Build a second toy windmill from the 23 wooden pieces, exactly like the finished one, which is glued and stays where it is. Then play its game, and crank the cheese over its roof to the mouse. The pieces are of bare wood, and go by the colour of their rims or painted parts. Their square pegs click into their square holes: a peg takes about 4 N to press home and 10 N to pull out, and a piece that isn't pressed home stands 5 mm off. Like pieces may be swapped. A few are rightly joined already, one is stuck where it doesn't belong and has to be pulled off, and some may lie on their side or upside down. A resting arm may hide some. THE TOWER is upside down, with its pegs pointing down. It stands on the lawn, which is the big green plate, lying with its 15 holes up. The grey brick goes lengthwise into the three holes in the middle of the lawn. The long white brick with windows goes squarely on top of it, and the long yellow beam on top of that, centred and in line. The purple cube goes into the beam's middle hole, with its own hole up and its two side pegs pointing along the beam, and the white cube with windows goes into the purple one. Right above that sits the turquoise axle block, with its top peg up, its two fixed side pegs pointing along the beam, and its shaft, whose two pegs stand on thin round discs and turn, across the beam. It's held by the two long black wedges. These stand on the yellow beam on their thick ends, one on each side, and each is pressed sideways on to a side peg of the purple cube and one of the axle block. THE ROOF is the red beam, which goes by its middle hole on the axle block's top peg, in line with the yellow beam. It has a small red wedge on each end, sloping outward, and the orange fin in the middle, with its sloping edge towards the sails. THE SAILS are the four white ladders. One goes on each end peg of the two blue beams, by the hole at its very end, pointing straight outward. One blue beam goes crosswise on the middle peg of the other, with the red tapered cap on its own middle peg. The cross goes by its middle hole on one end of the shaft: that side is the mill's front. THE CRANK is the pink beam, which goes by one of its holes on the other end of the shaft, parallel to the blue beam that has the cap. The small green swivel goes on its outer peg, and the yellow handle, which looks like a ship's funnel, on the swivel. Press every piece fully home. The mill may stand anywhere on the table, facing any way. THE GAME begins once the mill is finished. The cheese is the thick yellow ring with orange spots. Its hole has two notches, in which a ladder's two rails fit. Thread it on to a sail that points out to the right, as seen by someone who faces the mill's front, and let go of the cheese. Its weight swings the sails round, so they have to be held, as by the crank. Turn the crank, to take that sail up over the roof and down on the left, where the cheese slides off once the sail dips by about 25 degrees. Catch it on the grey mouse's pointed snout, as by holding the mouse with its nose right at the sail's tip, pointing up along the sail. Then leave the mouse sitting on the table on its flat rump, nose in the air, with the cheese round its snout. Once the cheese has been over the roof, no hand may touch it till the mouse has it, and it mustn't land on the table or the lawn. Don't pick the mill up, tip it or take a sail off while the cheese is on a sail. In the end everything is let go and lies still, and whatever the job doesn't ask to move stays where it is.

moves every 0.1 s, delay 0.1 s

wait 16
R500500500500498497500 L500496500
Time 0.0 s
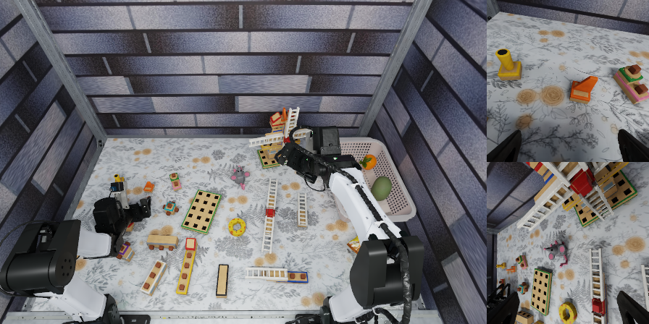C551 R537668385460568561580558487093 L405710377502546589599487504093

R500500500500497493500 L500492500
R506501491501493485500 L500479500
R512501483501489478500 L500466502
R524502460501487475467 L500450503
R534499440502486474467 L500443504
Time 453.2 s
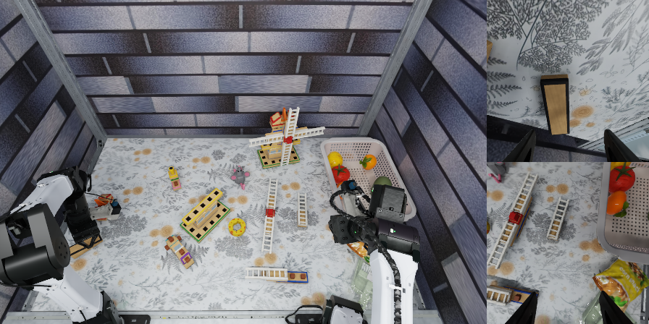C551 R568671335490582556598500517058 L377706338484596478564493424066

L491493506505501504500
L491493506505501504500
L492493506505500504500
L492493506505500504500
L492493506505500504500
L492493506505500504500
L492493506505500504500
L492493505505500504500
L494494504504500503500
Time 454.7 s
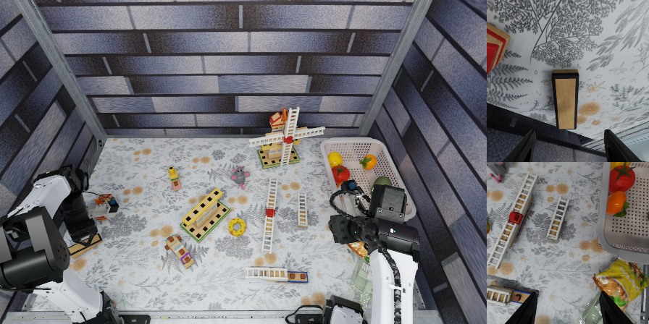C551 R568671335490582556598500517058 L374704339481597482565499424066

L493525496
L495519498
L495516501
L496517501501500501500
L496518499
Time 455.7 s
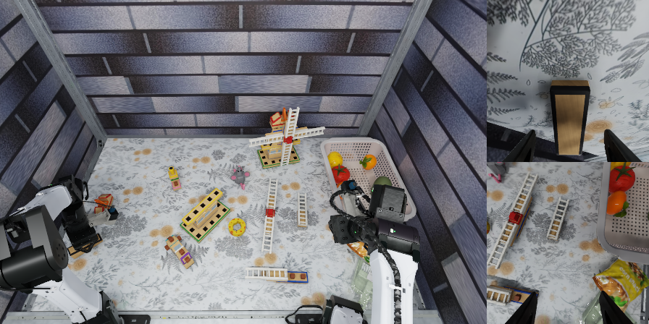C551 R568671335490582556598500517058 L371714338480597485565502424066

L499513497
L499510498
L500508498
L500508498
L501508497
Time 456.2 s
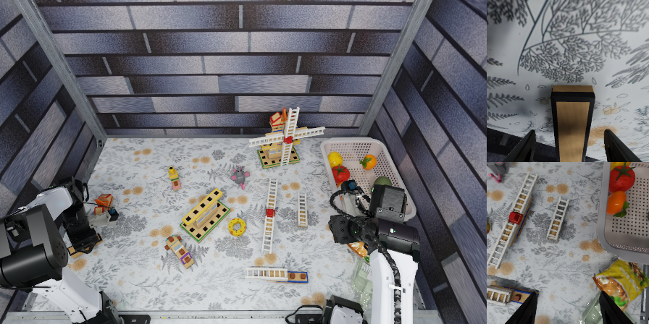C551 R568671335490582556598500517058 L371715338479597485565502424066

L501508497
L501508497
L501508497
L501508497
L501507497
L501504498
hold
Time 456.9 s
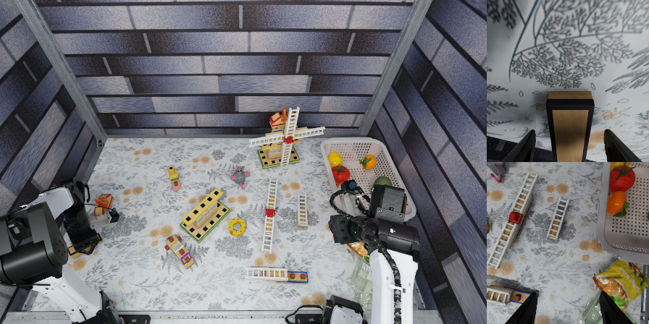C551 R568671335490582556598500517058 L371717337480597483565500424066

hold
hold
L500500499500500500460
L500500499500500500460
L500500499500500500460
L500500500500500500470
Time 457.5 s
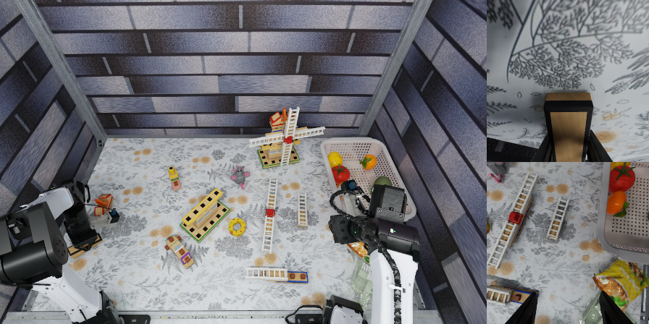C551 R568671335490582556598500517058 L371717337480597483565500424031

L500500499500500500470
L500500499500500500470
L500494500
L500488500
L501475499
L502463500
L515459501500488501490
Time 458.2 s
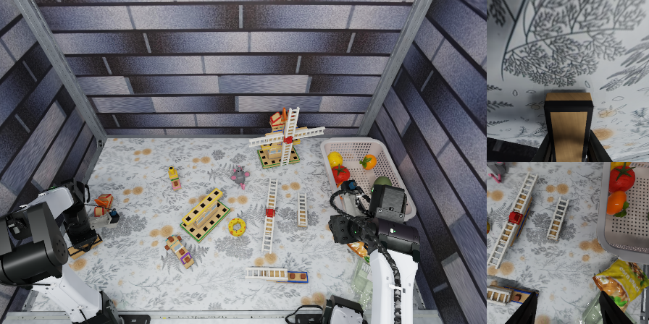C551 R568671335490582556598500517058 L371715337481596481565498424031

L530461500499477501490
L550469496496467500490
L562474492495460500490
L570477490494456499490
L573478489494452499490
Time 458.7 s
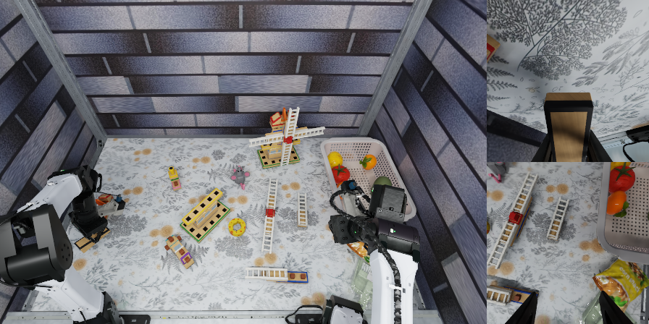C551 R568671335490582556598500517058 L387704338485596475584499446031

L577478488493451499490
L580478488493450499490
L581477489492449499490
L582476489492448499490
L580477490491446499490
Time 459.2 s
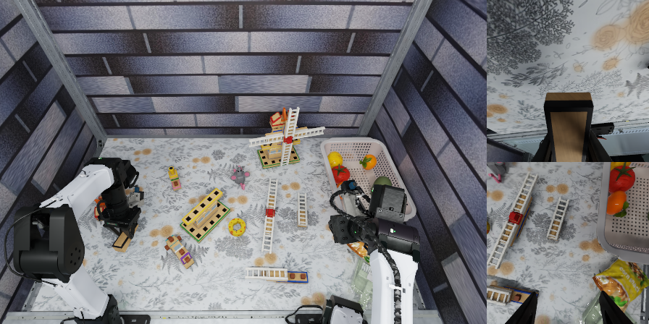C551 R568671335490582556598500517058 L417698337501594467600497493031

L578477490490445499490
L570480491490447499490
L563482493490448499490
L548486494491453499490
L538489498493458499490
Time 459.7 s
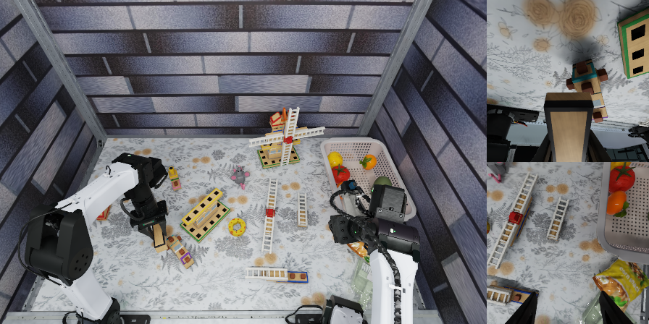C551 R568671335490582556598500517058 L442694334520592465588499547031

L525496499496469499490
L517501497497479499490
L511503496499487499490
L509503498500492498490
L508498499501495498490
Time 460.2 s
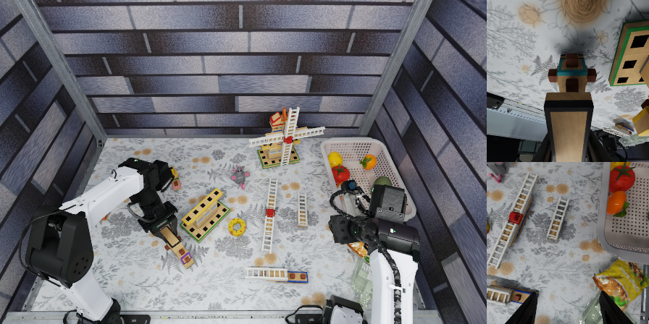C551 R568671335490582556598500517058 L447697334527590467574503568031

L507495499501497498490
L506492498501498498490
L505492497
L505492496
L505492496
L505492496
L505492496
L505492496
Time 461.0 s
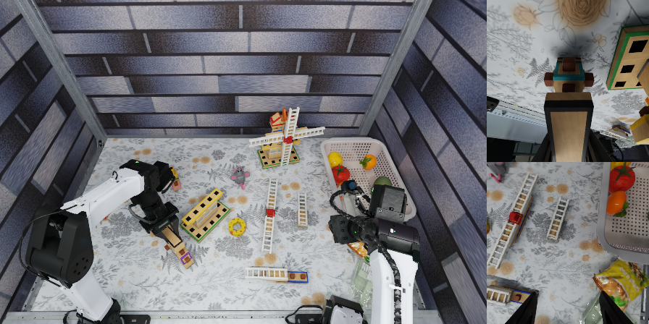C551 R568671335490582556598500517058 L447698335528591468573502569031

L504493496
L502494497
L500497498
L500498498
L500499498
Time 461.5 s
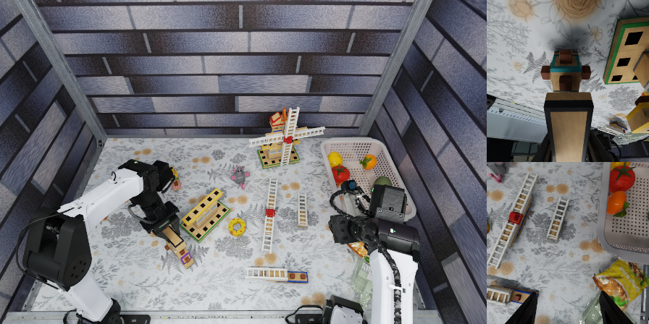C551 R568671335490582556598500517058 L448696334529590469572500569031

L499499498
L499499498
L499499498
L499499498
L499499498
L499499498
L499499498
L499499498
L499500498498500499490
L500501498497501497490
L500504498498501497490
L501507498
L501511498500501499490
L501512500502501499490
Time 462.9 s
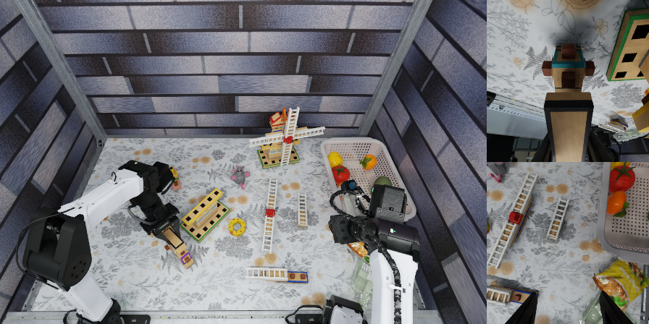C551 R568671335490582556598500517058 L449697332531589466572501569031

L502512502503501498490
L502509504504501498490
L503505506504501498490
L502502506504501498490
L502501505503501498490
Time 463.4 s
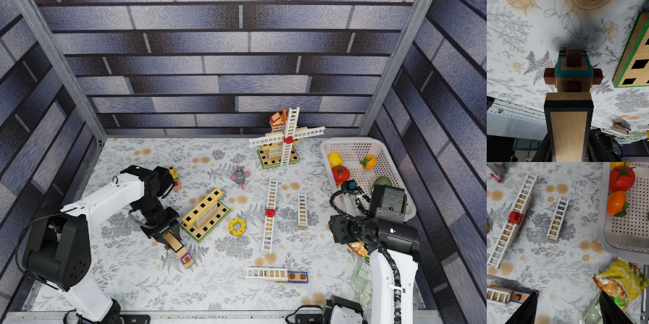C551 R568671335490582556598500517058 L449700332531589467572501569031

L502501504503501499490
L501501504
L501501504
L501501504
L501501504
L501501504
L501501504
L501501504
L501501503
L500501502
hold
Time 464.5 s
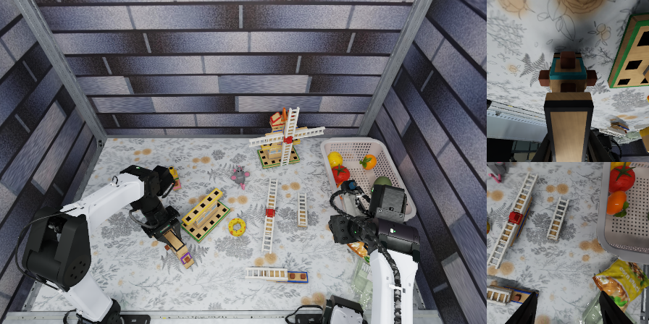C551 R568671335490582556598500517058 L449700333532589469572499569031

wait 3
L500501500
L499502500499500500490
L499503500
L499504500498500501490
L500505499
L500506499
L500507499497500501490
L500507499496500501490
L500507500496500501490
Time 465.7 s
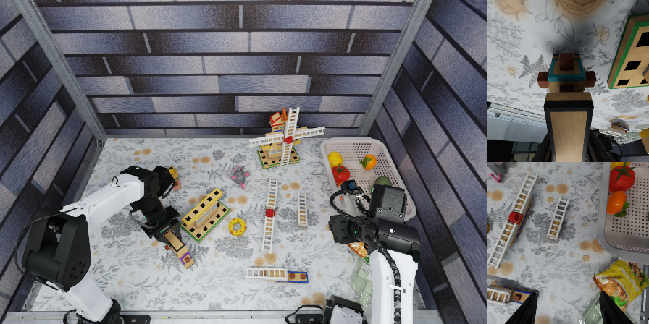C551 R568671335490582556598500517058 L449700333532589469572498569031

L500507500497500501490
L500506500497500501490
L500505500
L500505500
L500505500
L500505500
L500504500
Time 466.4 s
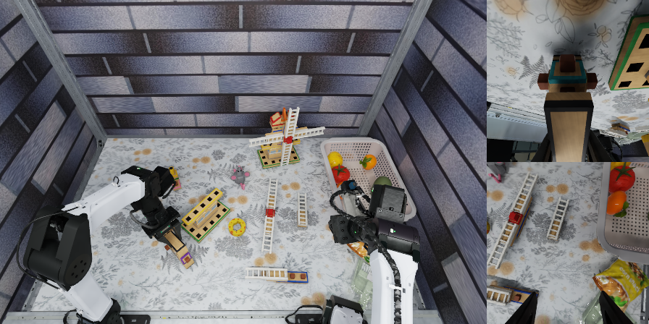C551 R568671335490582556598500517058 L449702333532589467572500569031

L500502500
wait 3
L501502500
L501505499502500500490
L500507499
L498508499501500502490
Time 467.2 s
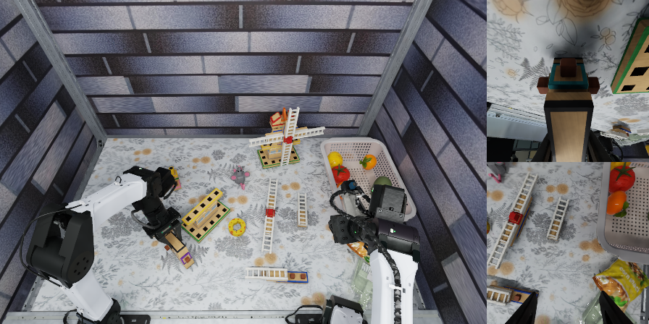C551 R568671335490582556598500517058 L449703333531589466572501569031

L497509499
L496512498501501504490
L495515498500501504490
L494517497500502505490
L493519497500502506490
L492522497499502507490
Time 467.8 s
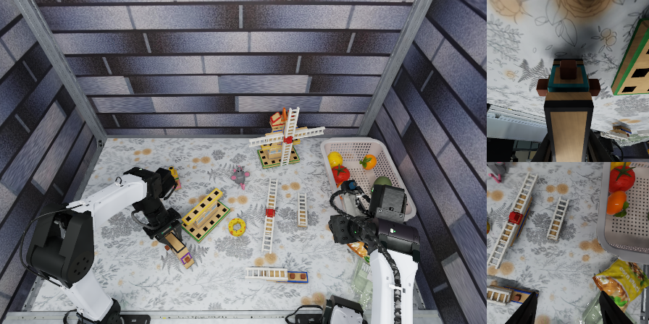C551 R568671335490582556598500517058 L449703332531589466572501569031

L492521497499502507490
L492521497499502507490
L492520497499502507490
L492520497500502507490
L496507499501501503490
L500493501502499499490
L500493501
L500494501
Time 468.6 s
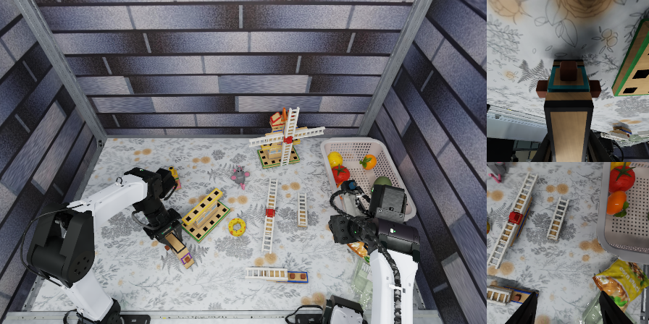C551 R568671335490582556598500517058 L449703332531589466572501569031

L499497500
L499498500
L499498500
L499498500
L499498500
L499498500
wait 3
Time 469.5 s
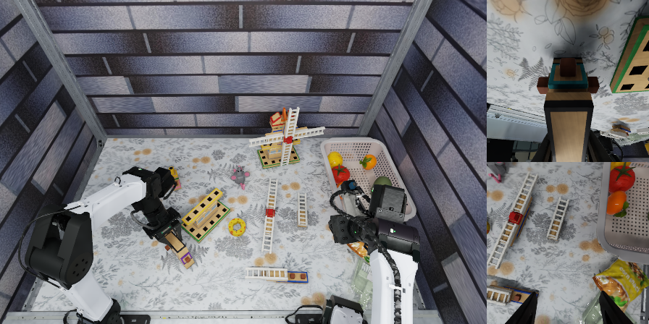C551 R568671335490582556598500517058 L449702333532589468572499569031

L499506499500500502490
L498512498499501503490
L496516498498501505490
L495518497498502506490
L493521497497502507490
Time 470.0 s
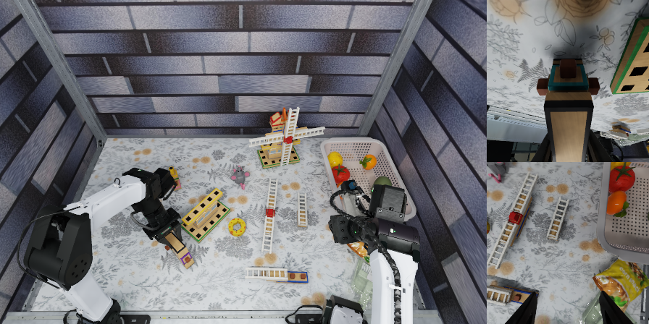C551 R568671335490582556598500517058 L449703332532589468572499569031

L492525496497503508490
L490528495497503510490
L488532495496504511490
L488531495496504511490
L488529495496503511490
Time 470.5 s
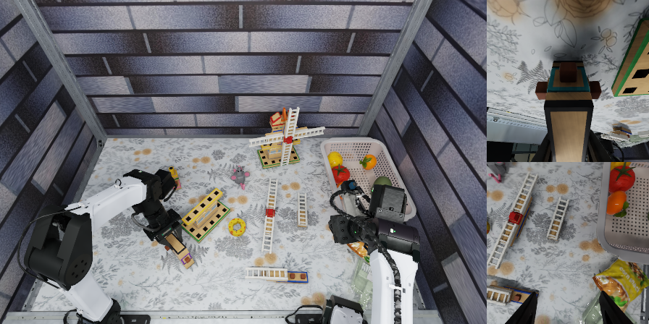C551 R568671335490582556598500517058 L449704332532589468572499569031

L488529495496503511490
L488529495496503511490
L495514498498501505490
L502499500500499499490
L502499500
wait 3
L500496501
L500492502
L500492502
L500492502
L500493501
L500493501
L500494501
L500495500
L500495500
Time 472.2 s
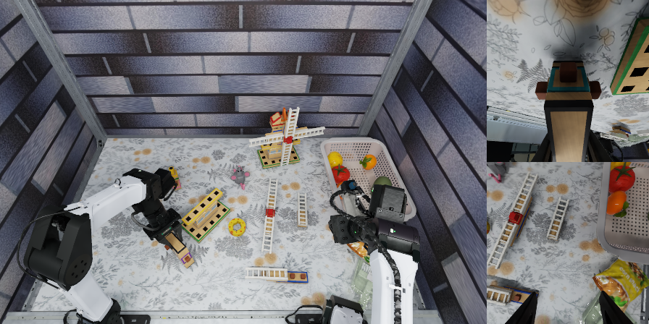C551 R568671335490582556598500517058 L449703332532589468572499569031

L500495501
L500496501
L500496501
L500496501
L500496501
L500496500
L500496500
L500496500
L500494501
L499492501
L500493501
L500495500
L500496500
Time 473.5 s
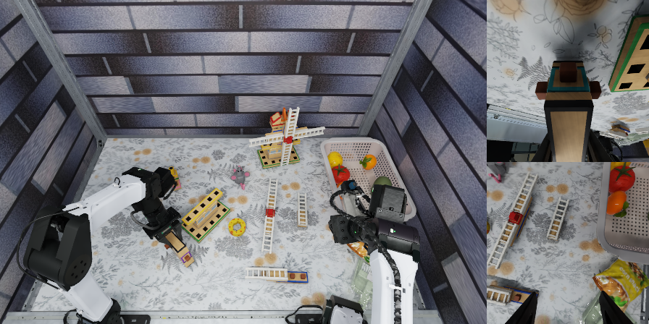C551 R568671335490582556598500517058 L449702333532589468572499569031

L500497500
L500497500
L500497500
L500497500
L500497500
L500497501
L500498501
hold
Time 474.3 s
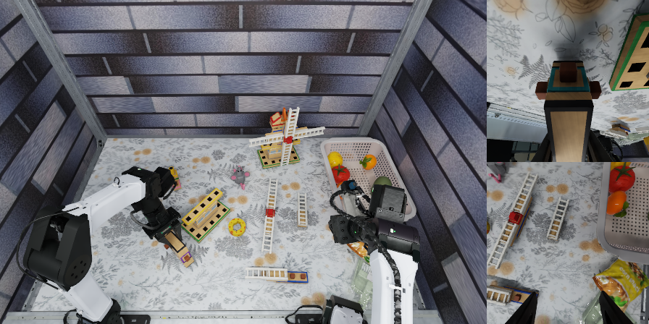C551 R568671335490582556598500517058 L449701333532589468572499569031

hold
hold
R500500501500499501500 L500492500
R500500500500497502500 L500485500
R499500500500492505500 L501465502504503500490
R497499500501487508500 L501450502507505501490
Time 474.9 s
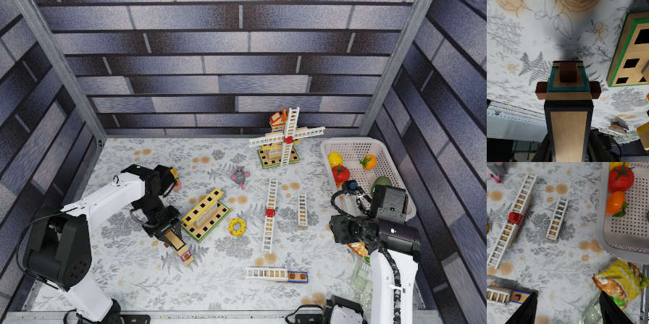C551 R569671334489582557598501518058 L450697334532590469572498569031

R479502501502476513500 L502430505518511501490
R461503503503467517500 L504419505526516502490
R442506503505467517500 L505415507532521504490
R431509503505470517500 L505417511535522505490
R426511502504475515500 L506435518539524506490
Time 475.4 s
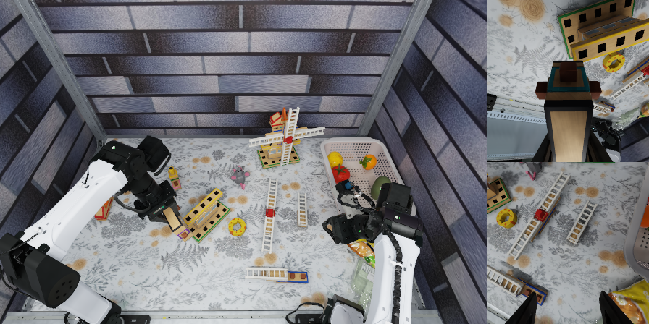C551 R558676336460578548587516547058 L454663338530595500583474550031

R432509505504482514500 L507451524542525507490
R436509509503487513500 L509474528544525507490
R438509511503490512500 L513484537547525505490
R435510512503491512500 L516495542546523503490
R434511515502492511500 L519499546545521502490
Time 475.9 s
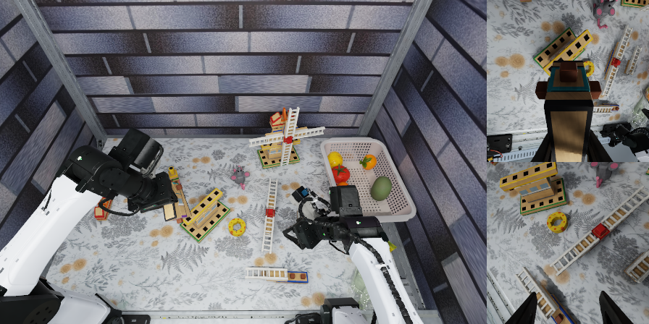C551 R530682335438570535568526569058 L454653340529590533594466508031

R431514517502492510500 L523501547544520500490
R429513519503492510500 L524500546544519498490
R429512519504492511500 L524499543543518497490
R431510519505492512500 L524497542543517496490
R438507518506492512500 L524497540542517495490
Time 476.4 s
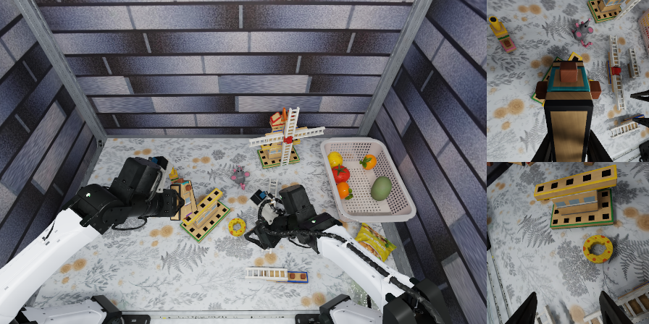C551 R502691338426564520552534578058 L457664347537576554593473475031

R442504516506491512500 L523497538541516494490
R452499513506491512500 L522494535541516494490
R458493511506490513500 L521490532541516493490
R470486509506491512500 L520484530541516492490
R478485506505492510500 L520479527540516492490
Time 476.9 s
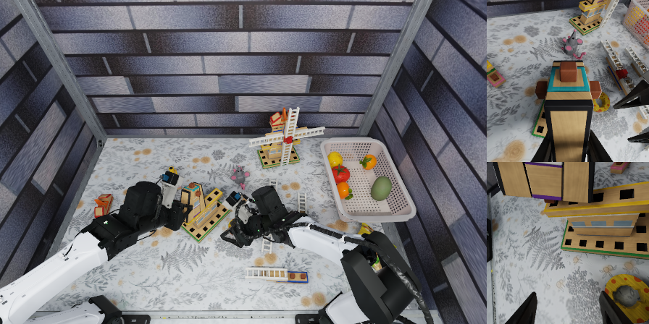C551 R487697342419557514541537584058 L460678352547559565586484452031

R485486502504494508500 L518473523538515492490
R489489500503495506500 L517472519535514493490
R492492500503496504500 L515476516530511493490
R493494500502497503500 L513481513525508494490
R494495500502497502500 L510483511520505494490
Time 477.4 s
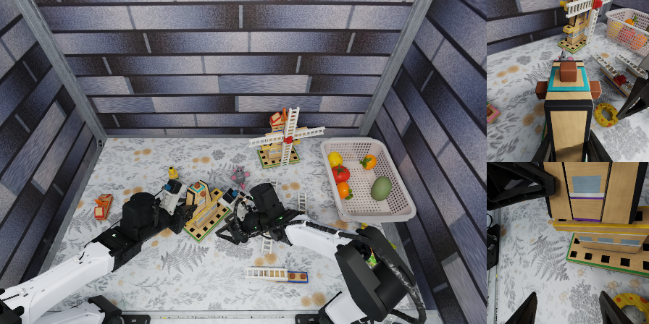C551 R485694342416553512536537585058 L463681356558541570579495438031

R494495500502498502500 L508483509517504494490
R494495500502498502500 L506483508514503495490
R494495500502498502500 L505482508512502495490
R494495500502498502500 L505482507511502496490
R494495500502498502500 L505483507511501496490
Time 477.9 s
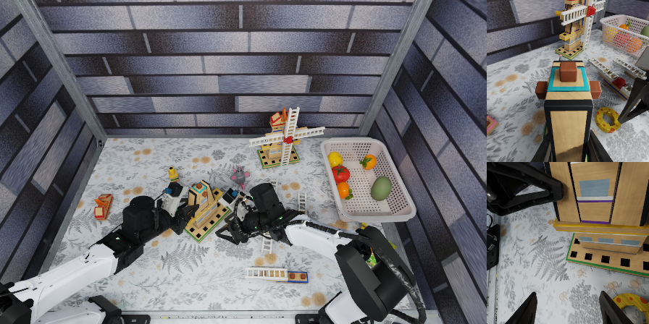C551 R484694342416553512536537586058 L464681357560537571577497437031

R495496500501498502500 L505483507511501496490
R496497500 L504483507511501496490
R497498500 L504483507511501496490
R498499500 L504484507510501496490
L504484506510501496490
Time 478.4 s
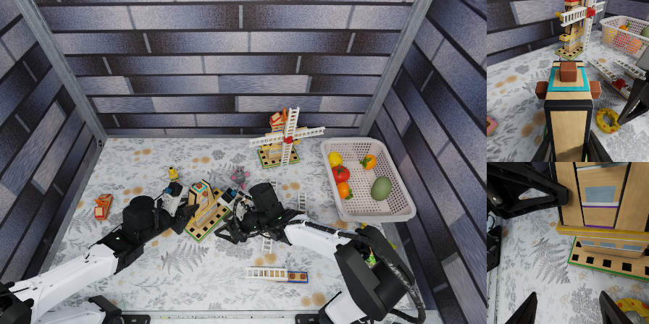C551 R483693342415552512534537586058 L464681357560536571577497436031

L504484506510501496490
L504484506510501496490
L504484506510501496490
L504484506510501496490
L504484506510501496490
L504483506509501496490
L504482505509501496490
L503482505508501496490
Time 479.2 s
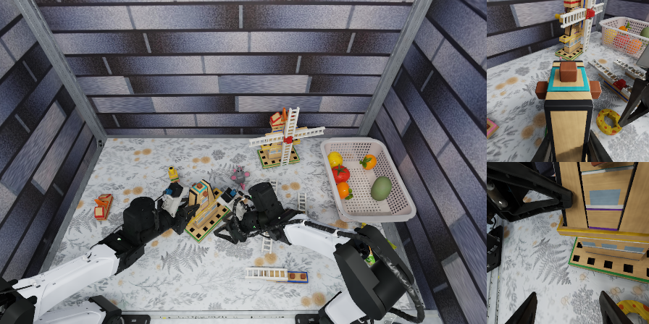C551 R483693342415551511534537587058 L464681357561534572577498436031

L503483505507501496490
L503485504507501497490
L503485504507500497490
L503485504507500497490
L502485504506500496490
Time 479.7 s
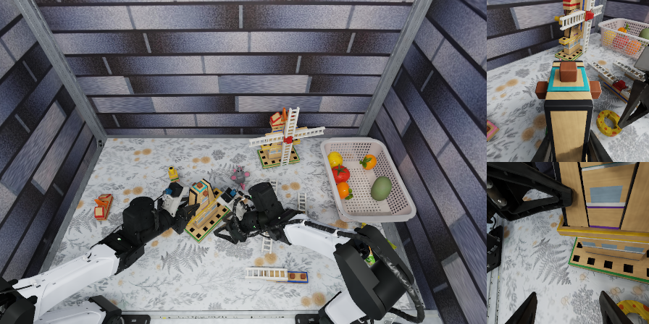C551 R483693342415551511534537587058 L464681357561534572577499436031

L502485505506500496490
L502485505506500496490
L502485504506500496490
L503485504506500496490
L503484504507500496490
L502485504507500496490
L502485504506500496490
L502485504506500497490
L503485504506500497490
L503485504506500497490
L503485504506500497490
L502485505506500497490
L502485505506500497490
L502485504506500497490
L502486504506500497490
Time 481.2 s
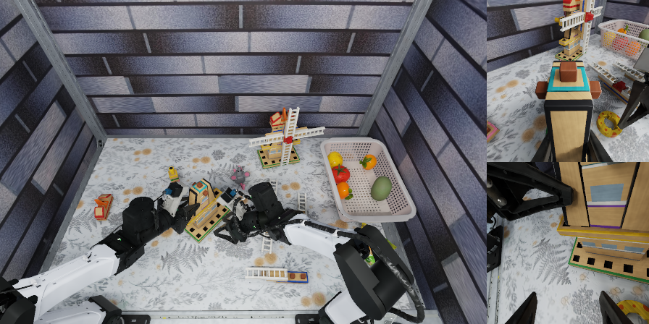C551 R483693342415551511534537587058 L464680358561533572577499436031

L502486504505500497490
L502487504505500497490
L502487503505500497490
L502487503505500497490
L502487504505500497490
L502487504505500497490
L502487503505500497490
L502487503505500497490
L502487503505500497490
L502487503505500497490
L502487503505500497490
L502489503504500498490
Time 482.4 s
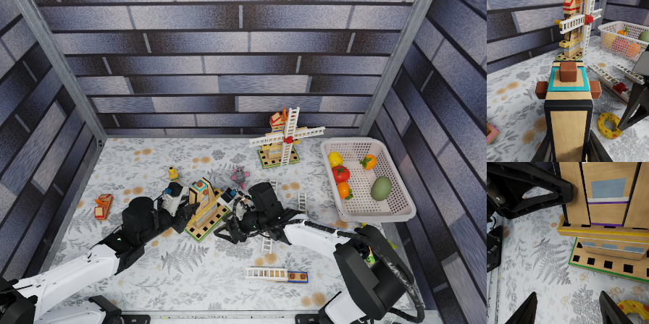C551 R483693342415551511534537587058 L464679358561531573576500436031

L501492502503500498490
L501495502
L500496501
L501498501
hold
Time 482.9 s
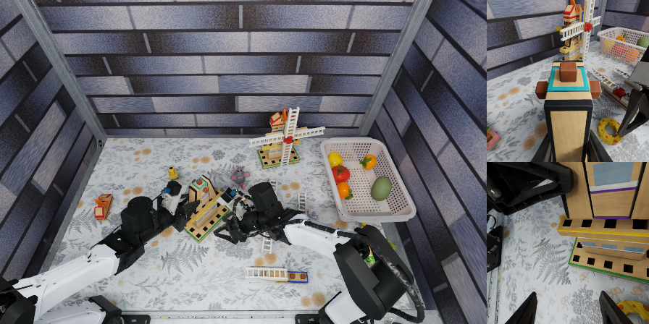C551 R483693342415551511534537587058 L465677358562528573576500436031

hold
hold
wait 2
L498501499501500499490
L496502498502501498490
L497506498
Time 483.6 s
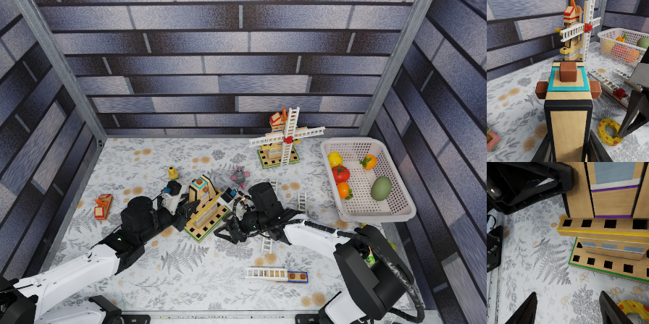C551 R483693342415551511534537587058 L465677359562527574576500435031

L497509498
L500509498
L500509498
L499508499501500499490
L499506499
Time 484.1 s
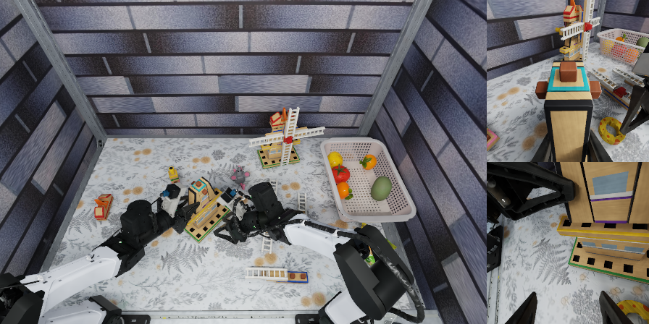C551 R483693342415551511534537587058 L464680358563526574576500435031

L499503499
hold
hold
L499502498
L499503498
